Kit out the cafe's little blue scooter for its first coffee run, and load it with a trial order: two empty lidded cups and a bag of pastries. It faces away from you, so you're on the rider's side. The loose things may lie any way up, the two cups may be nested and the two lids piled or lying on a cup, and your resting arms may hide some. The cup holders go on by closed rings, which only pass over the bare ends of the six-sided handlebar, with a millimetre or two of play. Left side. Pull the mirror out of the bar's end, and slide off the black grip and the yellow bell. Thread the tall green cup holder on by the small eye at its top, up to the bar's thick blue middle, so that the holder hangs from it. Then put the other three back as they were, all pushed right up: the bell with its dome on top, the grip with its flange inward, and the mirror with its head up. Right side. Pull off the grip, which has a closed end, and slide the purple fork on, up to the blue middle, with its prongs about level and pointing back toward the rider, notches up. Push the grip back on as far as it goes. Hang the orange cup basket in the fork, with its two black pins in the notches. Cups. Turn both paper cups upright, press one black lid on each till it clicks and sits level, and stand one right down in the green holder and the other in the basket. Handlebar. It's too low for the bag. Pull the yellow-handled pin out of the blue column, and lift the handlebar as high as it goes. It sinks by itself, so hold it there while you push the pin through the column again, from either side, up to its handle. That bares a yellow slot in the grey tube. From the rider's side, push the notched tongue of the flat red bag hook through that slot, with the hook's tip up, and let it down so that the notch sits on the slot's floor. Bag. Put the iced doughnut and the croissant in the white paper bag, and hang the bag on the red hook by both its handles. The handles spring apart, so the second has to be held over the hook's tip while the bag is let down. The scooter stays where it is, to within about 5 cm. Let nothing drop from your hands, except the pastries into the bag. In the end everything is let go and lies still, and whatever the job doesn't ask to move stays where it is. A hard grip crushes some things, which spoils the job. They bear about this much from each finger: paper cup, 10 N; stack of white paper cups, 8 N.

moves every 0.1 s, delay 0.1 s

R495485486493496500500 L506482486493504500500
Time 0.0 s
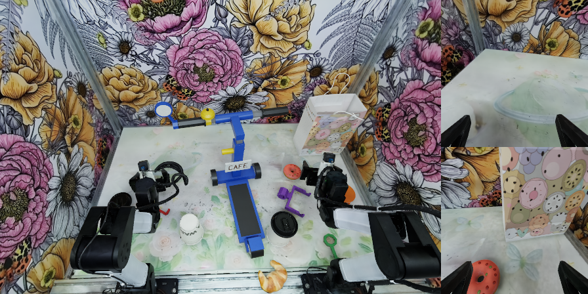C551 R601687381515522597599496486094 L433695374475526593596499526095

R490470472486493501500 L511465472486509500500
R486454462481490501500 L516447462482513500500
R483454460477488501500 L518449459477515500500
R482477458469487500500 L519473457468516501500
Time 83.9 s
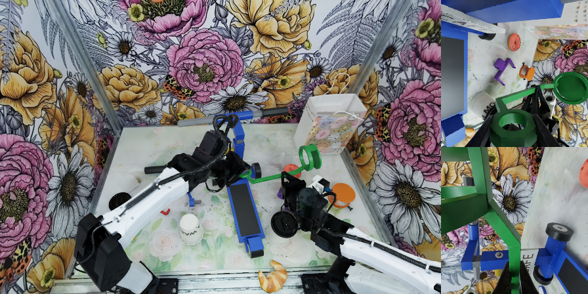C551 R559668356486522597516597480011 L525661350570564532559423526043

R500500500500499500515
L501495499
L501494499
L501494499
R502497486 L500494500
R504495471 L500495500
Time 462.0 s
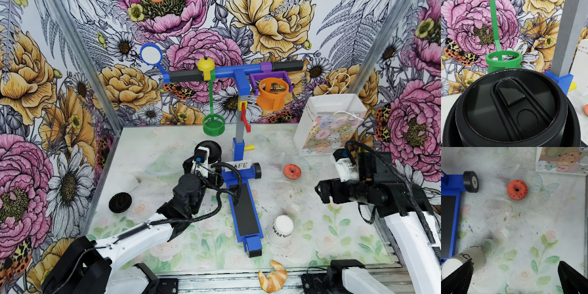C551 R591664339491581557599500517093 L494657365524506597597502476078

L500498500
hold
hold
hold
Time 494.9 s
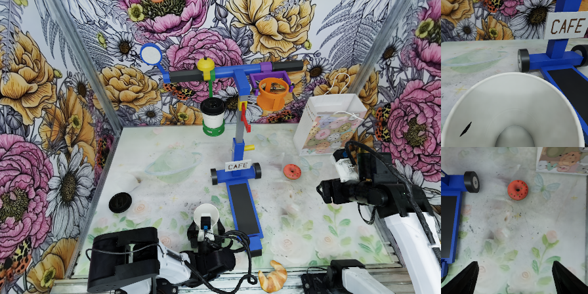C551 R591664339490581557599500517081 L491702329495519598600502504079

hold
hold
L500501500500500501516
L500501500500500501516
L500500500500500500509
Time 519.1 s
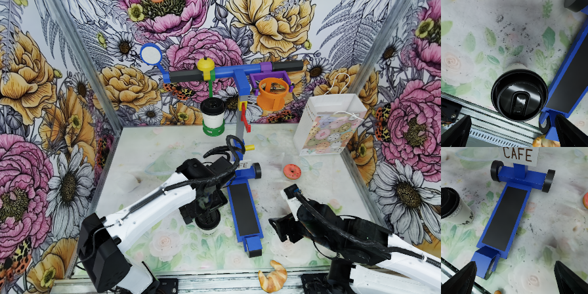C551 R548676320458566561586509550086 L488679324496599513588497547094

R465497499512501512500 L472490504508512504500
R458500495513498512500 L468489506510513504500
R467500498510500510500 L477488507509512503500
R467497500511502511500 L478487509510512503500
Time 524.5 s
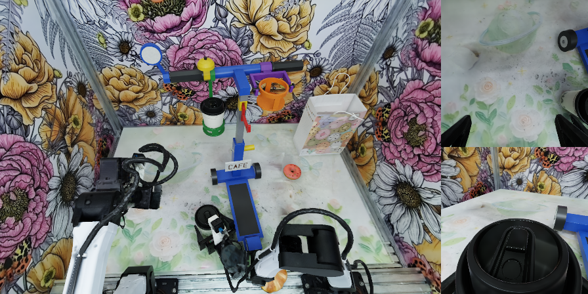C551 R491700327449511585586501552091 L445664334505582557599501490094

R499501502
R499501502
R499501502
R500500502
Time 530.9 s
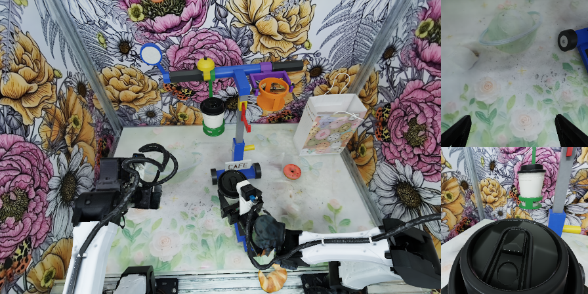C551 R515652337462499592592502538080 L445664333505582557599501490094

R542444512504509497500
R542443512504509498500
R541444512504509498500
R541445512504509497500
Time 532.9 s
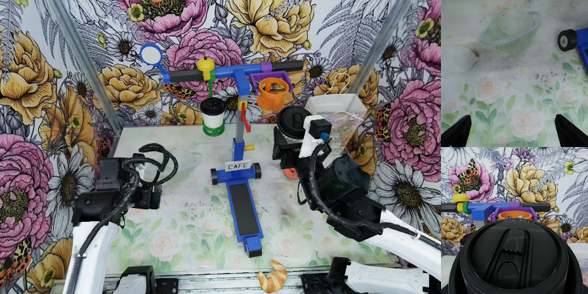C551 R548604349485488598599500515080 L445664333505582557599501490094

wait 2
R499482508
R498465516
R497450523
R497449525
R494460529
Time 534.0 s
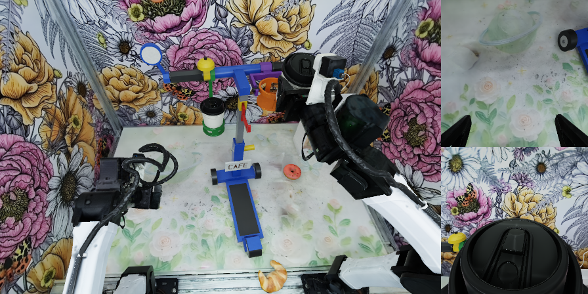C551 R546575365487484598599502513080 L445664333505582557599501490094

R489506532497497498500
R492506529498498500500
R495502530
R496502522
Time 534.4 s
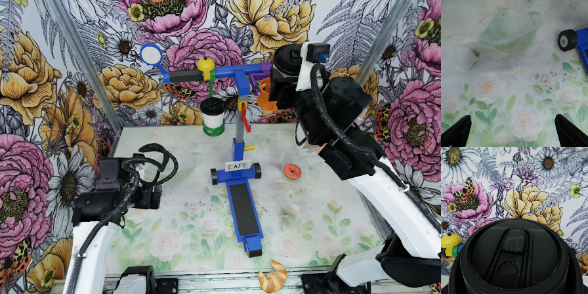C551 R544576374485486598599499515080 L445664333505582557599501490094

R496502519
R497501517
R499500518
R499502517
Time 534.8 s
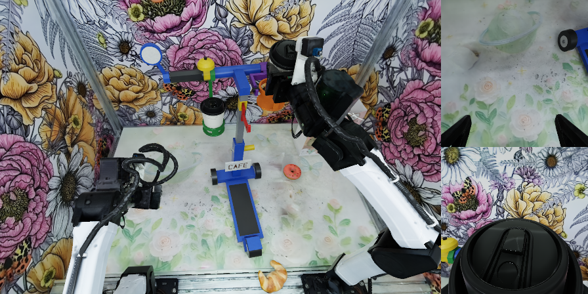C551 R543576378484486598599499516080 L445664333505582557600501490094

R498504517
R499504516
R499503516
R500503516
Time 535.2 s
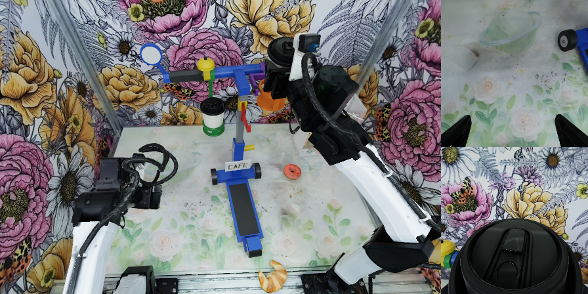C551 R542576381484486598599499516080 L445664333505582557600501490094

R500503512
R500504510
R501504507
R501504507
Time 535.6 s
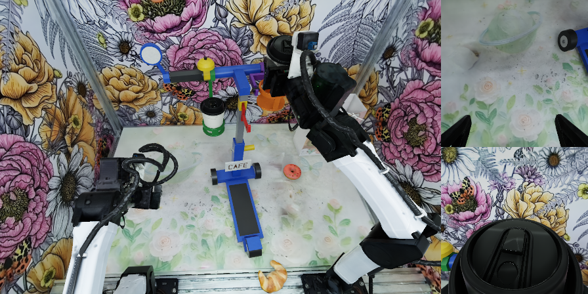C551 R542576382484486598599499516080 L445664333505582557600501490094

R501504507
R501504508
R501503507
R500502505
hold
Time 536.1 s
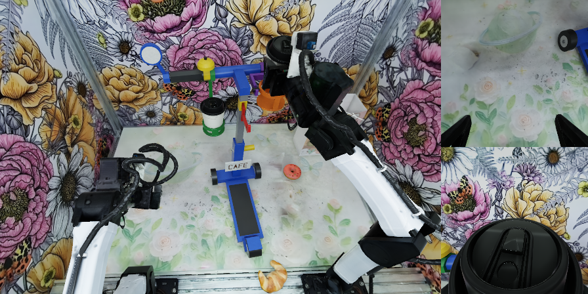C551 R542577384485487598599500515080 L445664333505582557600501490094

R501498499
R501498499
hold
R500509502496500499500
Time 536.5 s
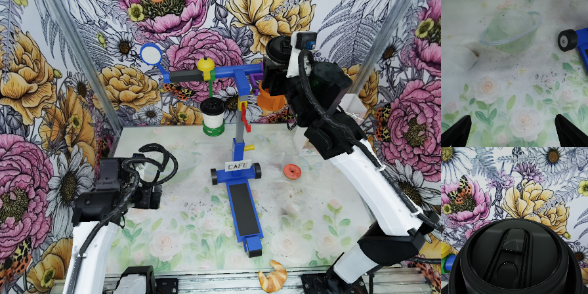C551 R542577384485487598599501515080 L445664333505582557600501490094

R500519504493500499500
R499528506490500498500
R499532508489500498500
R498531507490500497500
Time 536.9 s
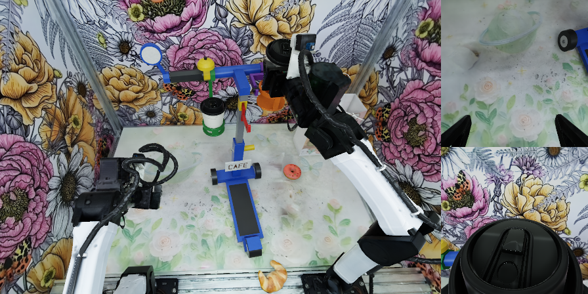C551 R542581385485492599599502515080 L445664333505582557600501490094

R497531508490499497500
R496530507491499497500
R496527507492500498500
R496527506492500497500
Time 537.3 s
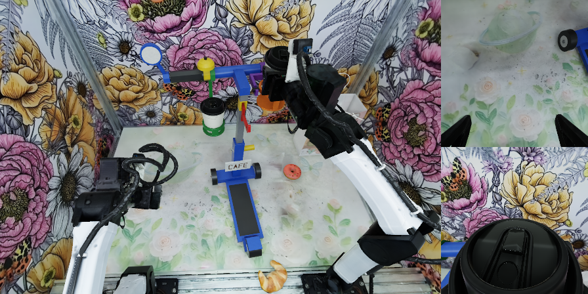C551 R542586386485499599599502515080 L445664333505582557600501490094

R497523506493500498500
R497522506494500497500
R497523506494500497500
R496523507494500497500
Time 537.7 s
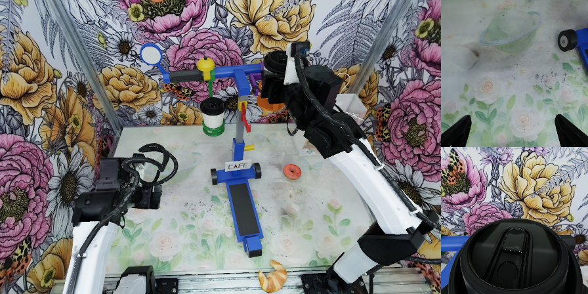C551 R542589387484502599599502516080 L445664333505582557600501490094

R496522506494500498500
R497519505495500498500
R498516505496500498500
R498514504497500498500
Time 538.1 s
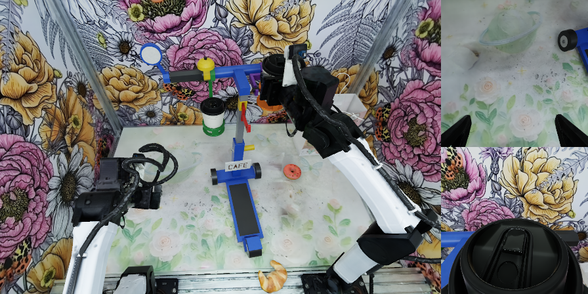C551 R542591387484505599599502516080 L445664333505582557600501490094

R498514504497500498500
R498513504497500498500
R498512503497500498500
R498510503
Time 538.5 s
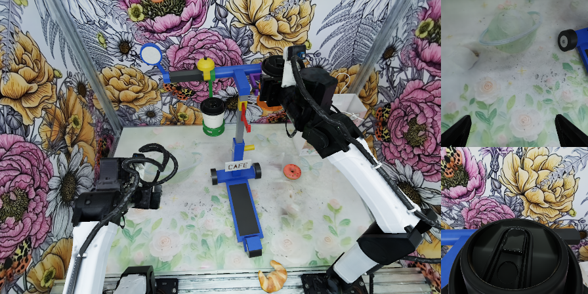C551 R542592388484506599599501516080 L445664333505582557600501490094

R499507502
R499505502
R499502501
hold
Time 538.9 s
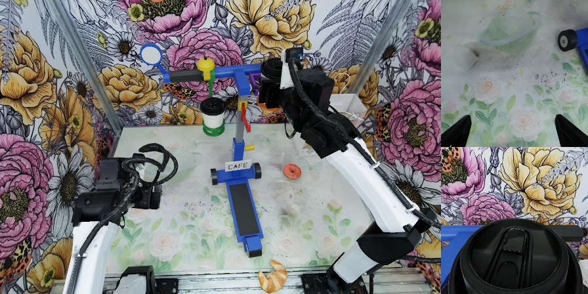C551 R541594388484508598599501516080 L445664333505582557600501490094

hold
hold
R500501500500500500515
R500501500500500500515
R500500500500500500509
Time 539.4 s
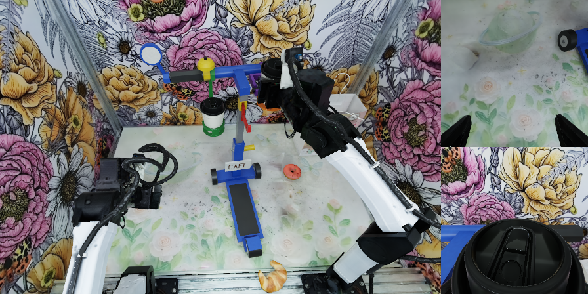C551 R541594388484508598599501516093 L445664333505582557600501490094

hold
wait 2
R503497484
R505496470
R507494463
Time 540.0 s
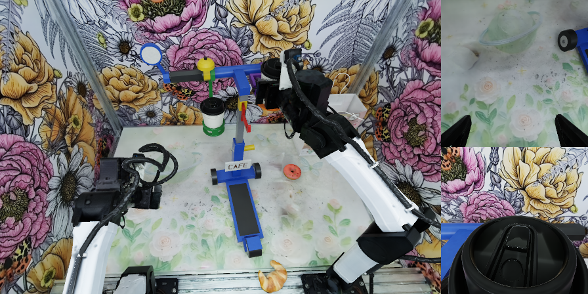C551 R541597387484510598599500516094 L445664333505582557600501490094

R512494455500500501500
R517501456499501501500
R518507463498502501500
R517518475495502501500
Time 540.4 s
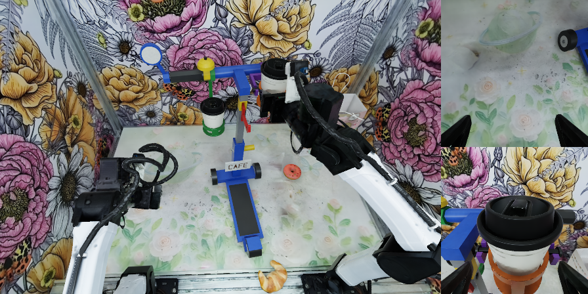C551 R544598375482512598598500518094 L445664333505582557600501490094

R517527485493501501500
R518537490491501501500
R513527492494500501500
R513524493495500502500
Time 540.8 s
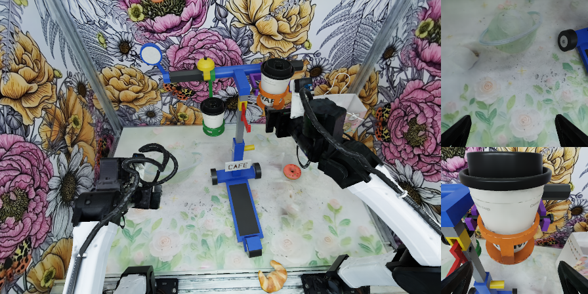C551 R548611372484522596599500516094 L445664333505582557600501490094

R513524493495500503500
R516531493494500504500
R511519494497500504500
R509519495497500504500
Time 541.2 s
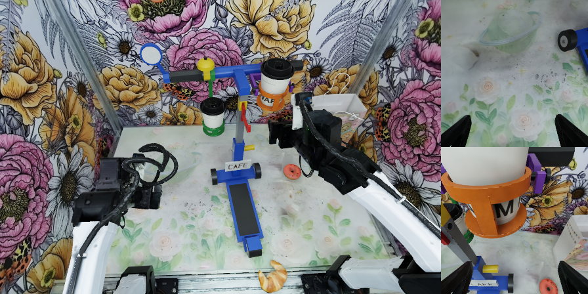C551 R552623371485531594599501515094 L445664333505582557600501490094

R509520497498500505500
R513528498497501505500
R510517499499501505500
R508514500500501505500
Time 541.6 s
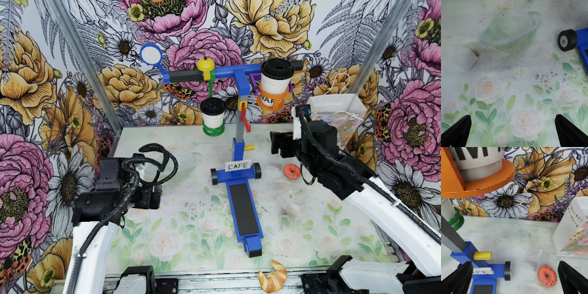C551 R556636371487539591599502513094 L445664333505582557600501490094

R508514502500501506500
R511524503499502505500
R508515502500501505500
R507515503501501505500
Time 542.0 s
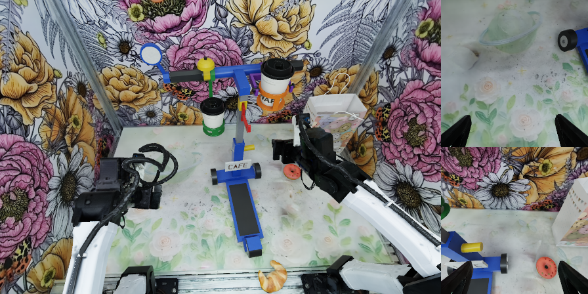C551 R559645372489544589599503511094 L445664333505582557600501490094

R508514504502501505500
R511523506500502504500
R508514505501501504500
R507513506502501504500
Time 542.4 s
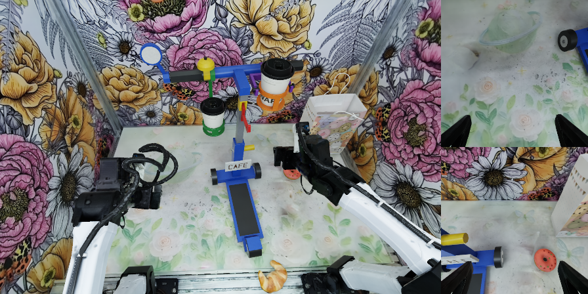C551 R563657373491549587600505508094 L445664333505582557600501490094

R507517508502501503500
R511527509500502503500
R507519508
R507519509500501502500
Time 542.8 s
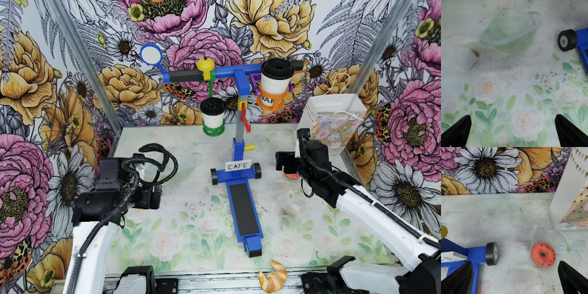C551 R567667374493553585600506505094 L445664333505582557600501490094

R508520510501500502500
R512528511499501501500
R509521508
R507520509500499500500
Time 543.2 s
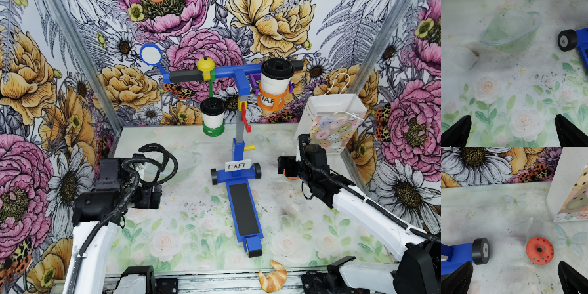C551 R571678376495558582600506502094 L445664333505582557600501490094

R509520510501499499500
R513529511500499498500
R509522508
R509520508500497497500
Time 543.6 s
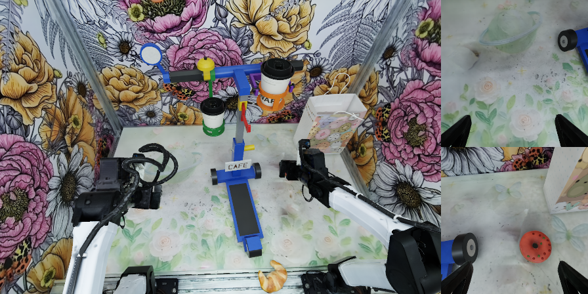C551 R576689377497562578600505499094 L445664333505582557600501490094

R510519509501496497500
R513525510499496497500
R509523506499496497500
R506517506500495497500
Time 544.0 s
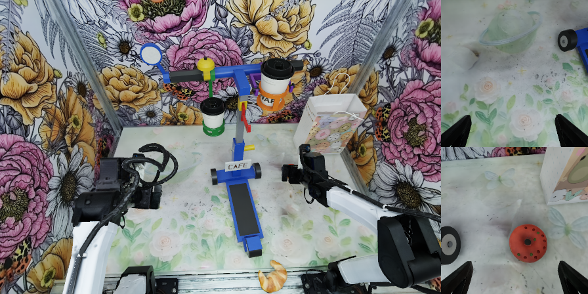C551 R580698379498566575600503499094 L445664333505582557600501490094

R504511506501495497500
R505511507501496497500
R505511505500496497500
R504509504501496497500
